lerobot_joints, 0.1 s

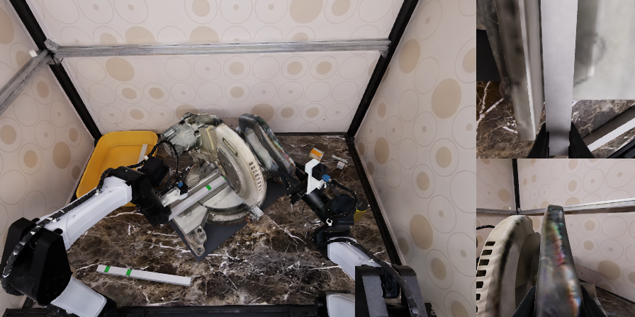R joints 0 71 21 66 -38 10, 336 -205 281, 76 61 23, 62 -78 -1, 37. L joints -23 91 68 -61 3 26, 274 176 111, 8 -10 -99, -76 -65 1, 20. Camera -129 -65 882, 64 0 -77, -1 -100 -1
{"right_j1.pos": -0.3, "right_j2.pos": 70.7, "right_j3.pos": 20.8, "right_j4.pos": 66.4, "right_j5.pos": -38.2, "right_j6.pos": 9.9, "right_grip.pos": 38, "left_j1.pos": -23.2, "left_j2.pos": 90.7, "left_j3.pos": 68.2, "left_j4.pos": -60.6, "left_j5.pos": 3.0, "left_j6.pos": 26.1, "left_grip.pos": 21}

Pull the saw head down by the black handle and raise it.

{"right_j1.pos": -2.4, "right_j2.pos": 73.5, "right_j3.pos": 17.5, "right_j4.pos": 72.8, "right_j5.pos": -42.3, "right_j6.pos": 12.9, "right_grip.pos": 28, "left_j1.pos": -23.2, "left_j2.pos": 90.7, "left_j3.pos": 68.2, "left_j4.pos": -60.6, "left_j5.pos": 3.0, "left_j6.pos": 26.1, "left_grip.pos": 0}
